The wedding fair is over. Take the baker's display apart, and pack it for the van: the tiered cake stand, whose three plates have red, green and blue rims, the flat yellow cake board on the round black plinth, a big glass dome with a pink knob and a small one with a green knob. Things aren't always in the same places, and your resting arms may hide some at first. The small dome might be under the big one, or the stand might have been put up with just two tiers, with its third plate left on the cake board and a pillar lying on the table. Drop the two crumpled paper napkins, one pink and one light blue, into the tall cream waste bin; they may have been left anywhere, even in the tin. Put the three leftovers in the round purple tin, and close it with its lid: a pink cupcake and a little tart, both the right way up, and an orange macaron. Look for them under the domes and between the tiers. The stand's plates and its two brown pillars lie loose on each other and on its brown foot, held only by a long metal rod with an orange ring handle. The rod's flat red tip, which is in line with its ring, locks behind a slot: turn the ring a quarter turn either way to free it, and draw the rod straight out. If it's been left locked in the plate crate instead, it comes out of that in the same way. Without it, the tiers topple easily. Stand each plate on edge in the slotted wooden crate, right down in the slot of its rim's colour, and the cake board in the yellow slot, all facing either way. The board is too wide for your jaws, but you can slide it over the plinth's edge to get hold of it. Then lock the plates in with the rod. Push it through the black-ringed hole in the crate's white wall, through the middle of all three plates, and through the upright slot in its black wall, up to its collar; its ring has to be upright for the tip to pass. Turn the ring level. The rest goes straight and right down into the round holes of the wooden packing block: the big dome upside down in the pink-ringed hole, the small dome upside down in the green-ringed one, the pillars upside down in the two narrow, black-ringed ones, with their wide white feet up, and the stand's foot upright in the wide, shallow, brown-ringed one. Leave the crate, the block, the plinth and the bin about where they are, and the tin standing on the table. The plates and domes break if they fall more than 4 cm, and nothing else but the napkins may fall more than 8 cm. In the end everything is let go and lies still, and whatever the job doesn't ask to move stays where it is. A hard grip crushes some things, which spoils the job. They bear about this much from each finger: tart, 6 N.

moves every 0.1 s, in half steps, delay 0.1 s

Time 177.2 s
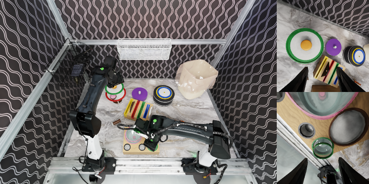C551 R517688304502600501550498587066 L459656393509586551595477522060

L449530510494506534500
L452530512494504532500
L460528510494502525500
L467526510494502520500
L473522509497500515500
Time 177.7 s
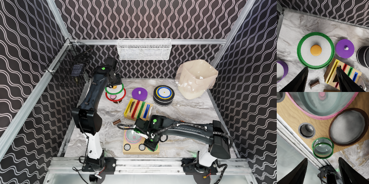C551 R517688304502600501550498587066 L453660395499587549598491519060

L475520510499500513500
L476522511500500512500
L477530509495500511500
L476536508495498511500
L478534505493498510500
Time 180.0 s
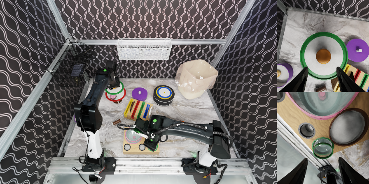C551 R517688304502600501550498587066 L448671399491589545598500519060

L504516531508502498500
L505512529509502497500
L504514527508502498500
L505514522507502497500
L505512522507502497500
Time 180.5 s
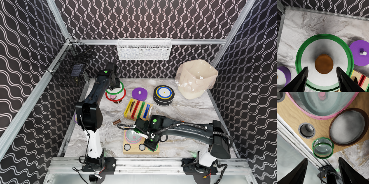C551 R517688304502600501550498587066 L447675402491588546598500519060

L504510524507500497500
L503512521507502497500
L504508519507502497500
L505504515505502496500
L506498513505502496500
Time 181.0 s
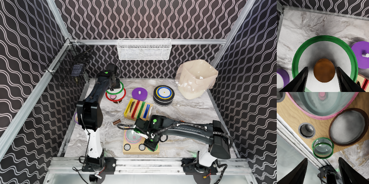C551 R517688304502600501550498587066 L447678403491588546598500519060

L507496512505502496500
L507494512505502496500
L507494512505502496500
L508494510505502496500
L506494509
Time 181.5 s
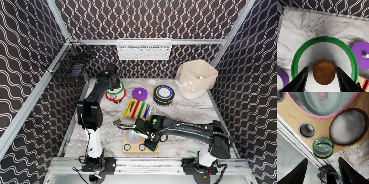C551 R517688304502600501550498587066 L447678404492588547598500519060

L504494505
L502496504
hold
hold
hold
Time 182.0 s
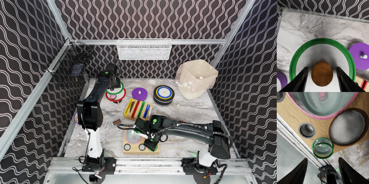C551 R517688304502600501550498587066 L448678405493587548598498518060

L500498500502498501495
L500498500502498501495
L498498499500498500494
L498498499500498500494
L499500497500498500494
L499500497500498500494
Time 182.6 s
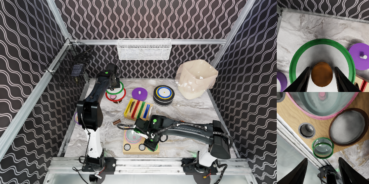C551 R517688304502600501550498587066 L448678405493587549598498518050

L499498497499500502494
hold
hold
hold
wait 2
L499500497500500500495
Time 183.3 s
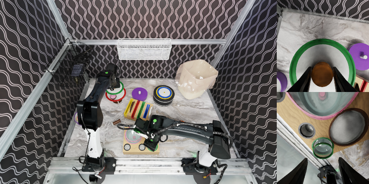C551 R517688304502600501550498587066 L448678405493587548598498518045

L501500498500500500495
L501500498500500500494
L501500498500500500494
L501500498500500500495
L501500498500500500495
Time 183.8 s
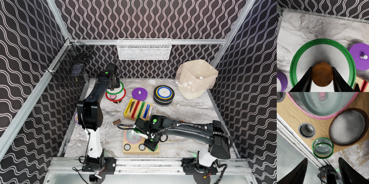C551 R517688304502600501550498587066 L448678405492587548598498518039

L498486499500500500507
L498474499
L499454497
L501442498503500499500
L500446488506500502500
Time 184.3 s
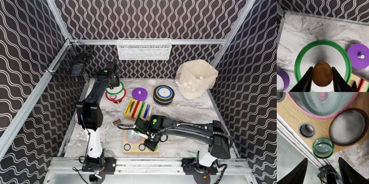C551 R517688304502600501550498587066 L448670405493586551598498518039

L498458477505500503500
L495462468507500504500
L490446460514502504500
L488438456518502505500
L486436462524504504500
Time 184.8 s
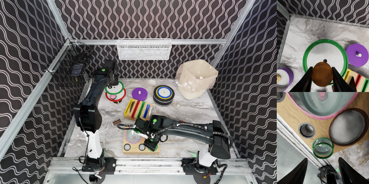C551 R517688304502600501550498587066 L446665400490585552598499519039

L483444470524506504500
L479456474523508505500
L473466475523508505500
L464472474521508504500
L459478471521510504500
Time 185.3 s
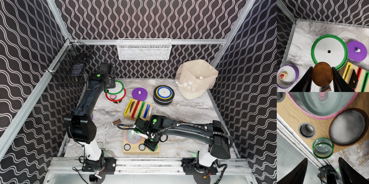C551 R517688304502600501550498587066 L441661391489580559599501516039

L461482472521512504500
L460494470519514503500
L458502468519516503500
L454512468518518502500
L454516468518520502500
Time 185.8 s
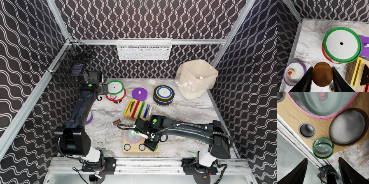C551 R517688304502600501550498587066 L430665381489578562599503514039

L471504486518520502500
L474506488516520501500
L473512487516522501500
L472518484514520500500
L468522479513520501500
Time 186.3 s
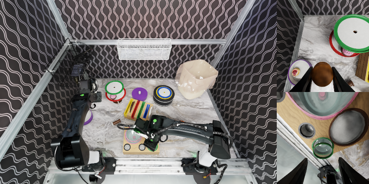C551 R517688304502600501550498587066 L420672373491577563600504509039

L470524483515522503500
L470524483513522501500
L468530484513522501500
L467530488513524501500
L475524491513522501500
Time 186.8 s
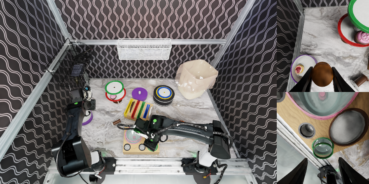C551 R517688304502600501550498587066 L411682366495578562600504503039

L474526493511522502500
L470534495509524501500
L478526500507520500500
L479536503503520499500
L480538506503520499500
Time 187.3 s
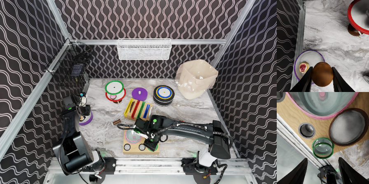C551 R517688304502600501550498587066 L404689362498579561600505497039

L471542508499518497500
L469544508496516495500
L474534519493516496500
L471518531495516497500
L472502539495514497500
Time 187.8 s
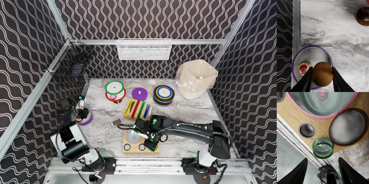C551 R517688304502600501550498587066 L396699362502584554600502492039

L479502536492512495500
L489506528491508492500
L494510520491506492500
L501510510493506493500
L504512505496506495500
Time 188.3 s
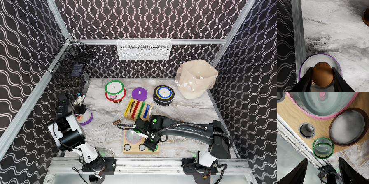C551 R517688304502600501550498587066 L392700368505587549599500489039

L506514502
L505518503
L505524503
L507528504
L507526504
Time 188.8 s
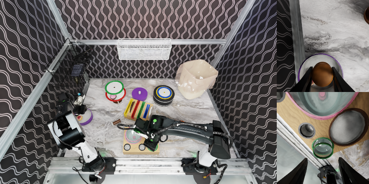C551 R517688304502600501550498587066 L391702368506587548599500489039

L506522502
L505516503
L505514503
L508514503
L506514502
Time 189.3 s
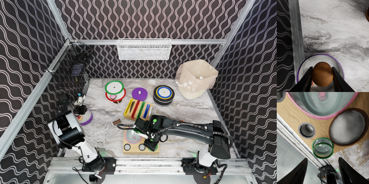C551 R517688304502600501550498587066 L391703368506587548599500489039

L506512502
L505506503
L507500504
L505498503
L506498502
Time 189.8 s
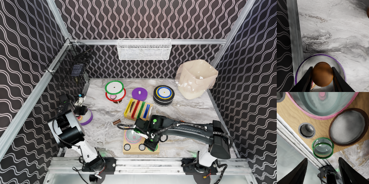C551 R517688304502600501550498587066 L392705368507587548599499488039

L504498500
hold
hold
hold
hold
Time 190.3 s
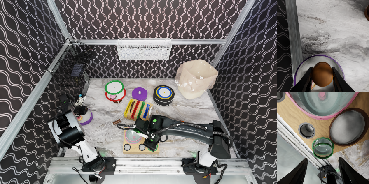C551 R517688304502600501550498587066 L392705368508587549599499487039

L500514500
L500528500
L500540500
L498542503
L496534507
L493524510
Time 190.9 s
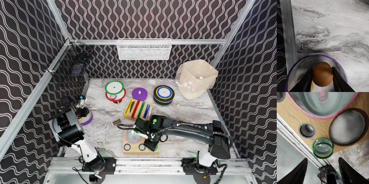C551 R517688304502600501550498587066 L393712367509588547599497487039

L493518510
L495518508
L497520505
L497520505
L498518503
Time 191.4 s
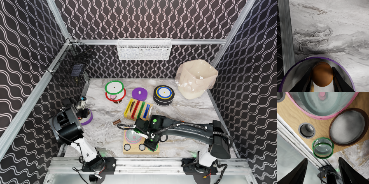C551 R517688304502600501550498587066 L392715368508587548599498487039

L497512505
L498506503
L498504503
L499502502
L499504502
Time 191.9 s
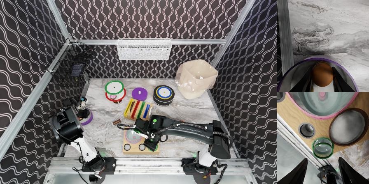C551 R517688304502600501550498587066 L392716368507587549599499487039

hold
hold
hold
hold
hold
R498486499503500502500 L502500501497498501514
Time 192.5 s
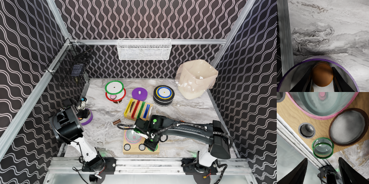C551 R517688304502600501550498587066 L392717368507587549599499487039

R496472500506502506500 L500500500497498501508
R489460502517508518500 L499486502
R482450502525512528500 L493472503
R477450502533514538500 L493456503
R475460505537518543500 L492438505
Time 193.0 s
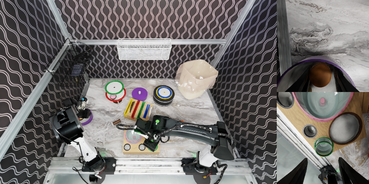C551 R515682303493599508552497585066 L393716369509587548599497487048

R474476512538522541500 L494428501
R466480516539524542500 L498420496
R459478519539524547500 L501424491
R457476522541524550500 L506432487
R457472522542526553500 L518446476496498500500
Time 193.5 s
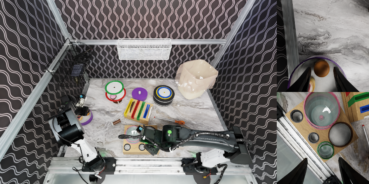C551 R513681302475592529559491580066 L393707368509588548599497487048

R454468523544526554500 L527454470494496498500
R453466525542526556500 L538456467494492494500
R453464525541528558500 L543458466495486490500
R455462526540528559500 L547464471498480482500
R456458524541528562500 L548472477500474474500
